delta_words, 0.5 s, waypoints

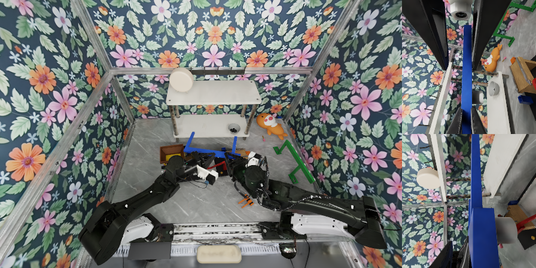R 116 613 367, -46 20 87, 11 98 -17, 32. L 54 633 385, 86 1 51, 9 98 -18, 11. Camera 908, 0 78 63, 100 0 0

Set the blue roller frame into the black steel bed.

R right 6 up 2 near 24 ccw 1 open 1 L up 6 near 2 tipaway 1 tipright 1 close 11
